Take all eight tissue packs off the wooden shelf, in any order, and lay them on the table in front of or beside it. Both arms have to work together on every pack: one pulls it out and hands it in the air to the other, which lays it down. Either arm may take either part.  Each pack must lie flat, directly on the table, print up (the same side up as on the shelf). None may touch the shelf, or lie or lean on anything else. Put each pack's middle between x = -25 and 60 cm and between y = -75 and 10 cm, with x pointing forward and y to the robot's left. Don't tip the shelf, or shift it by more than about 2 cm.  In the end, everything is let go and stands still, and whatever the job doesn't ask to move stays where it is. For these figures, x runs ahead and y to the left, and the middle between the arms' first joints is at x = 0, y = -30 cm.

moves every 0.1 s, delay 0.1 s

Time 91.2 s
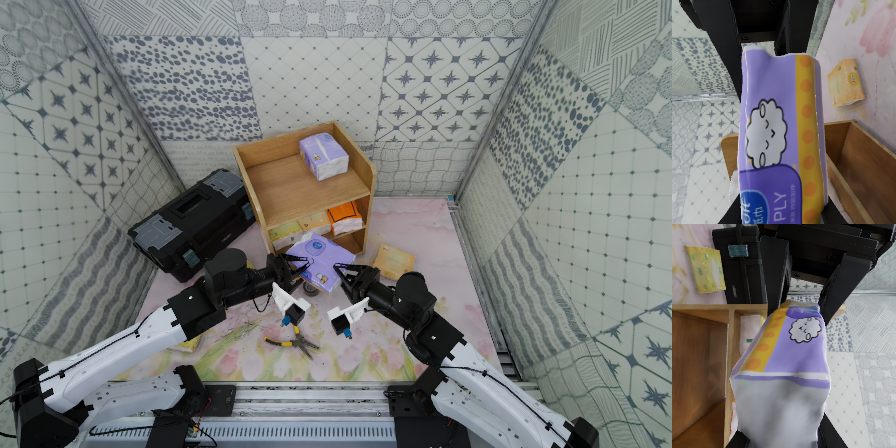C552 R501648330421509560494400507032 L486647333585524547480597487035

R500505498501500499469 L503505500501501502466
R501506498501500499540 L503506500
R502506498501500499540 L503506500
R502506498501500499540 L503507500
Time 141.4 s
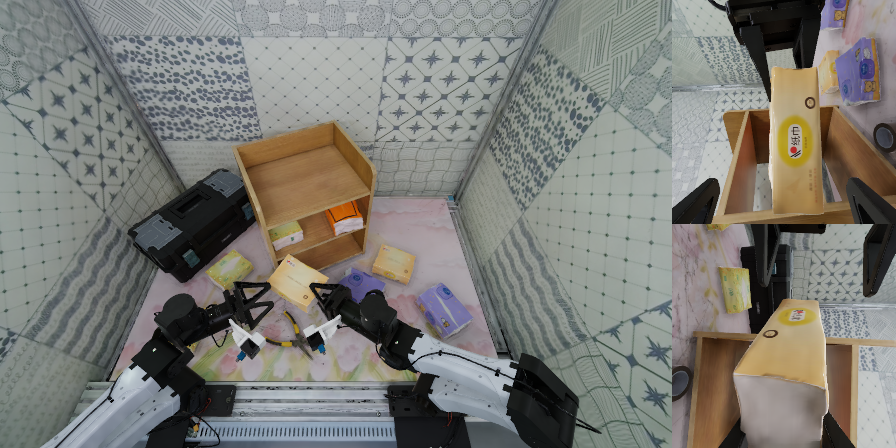C552 R486669327419513557490401509038 L461664322586511550490599495090

R499487498504498503490
R499487499504498503490
R499487499504498503490
R499487499504498503490
R499487499504498503490
R499487499504498503490
R499487498504498503490
R499489498503498503490
R500491499502499502490
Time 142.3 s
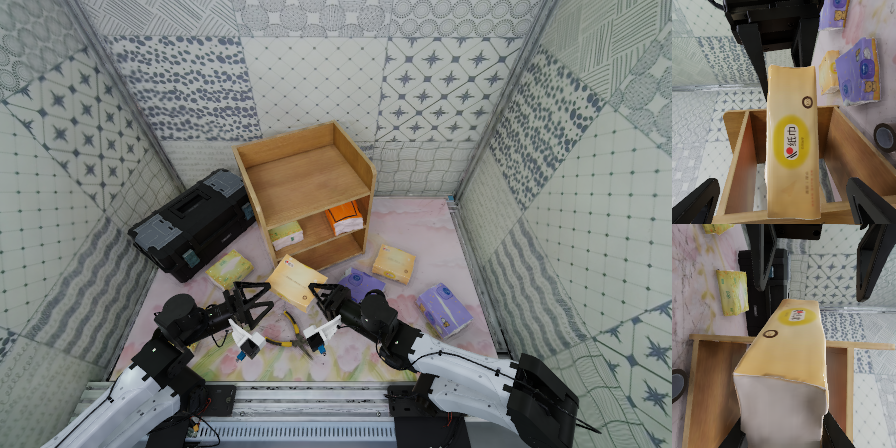C552 R486668327418512556491401507038 L461664322586511550490599495090

R500493500
R501494500
R501494500
R501494500
R501494501
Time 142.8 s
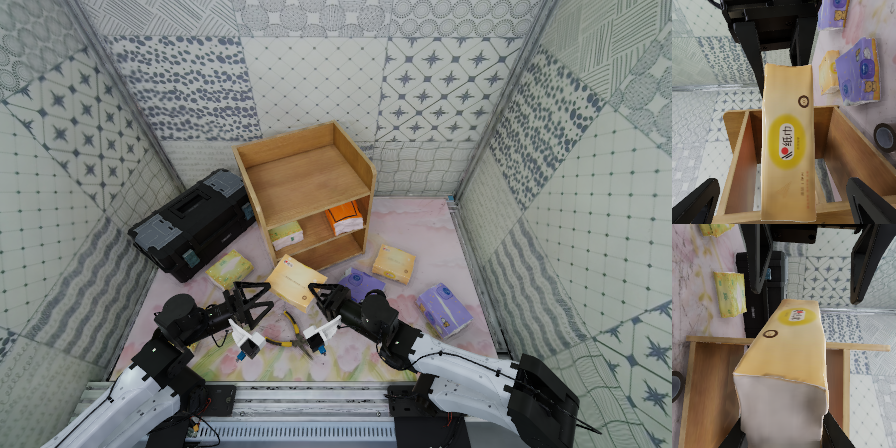C552 R486667327417511555492401507038 L461664322586511550490599495090

R500495501
R500495501
R501495501
R501495501
R501495501
R501495501
R500495501
R501495501 L505501503498501502500
R501495501 L511502506497502504500
R501495501 L521504512496502507500
R501495501 L528498516497503509500
R501495501 L526492516500503507500
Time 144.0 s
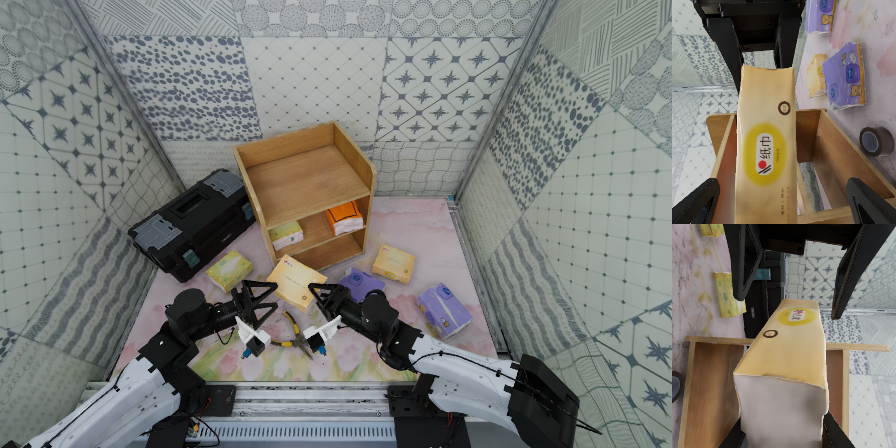C552 R486667326417511555492401506038 L465668324586520547484598488090

R500495501 L521488516502502506500
R500496501 L512489510503501503460
R500496500 L507486505504501501460
R499494500 L503490502504500500460
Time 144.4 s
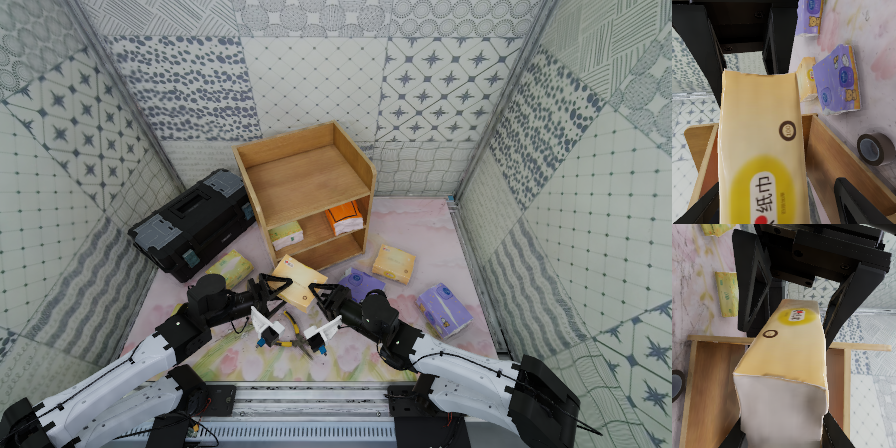C552 R486667327417511555491401507038 L471669328585527545477596484073

R500492501502501503490 L502498501502500501460
R500491501502501503464 L502498501502501501460
R500495501502500501465 L502502500501501503461
R499497501501500500465 L502506499499502504462
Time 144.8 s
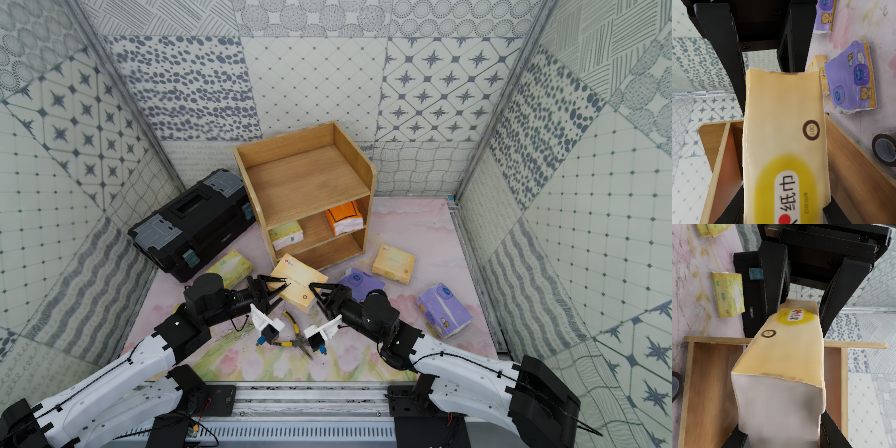C552 R486666327417510555493400507036 L471665329586523546481597488038

R499498500501500500465 L502507499499501504463
R499498500501500500540 L502507499499502504463
R500498499501500500540 L502507499499501504490
R500498499502500500540 L502507498499502505490
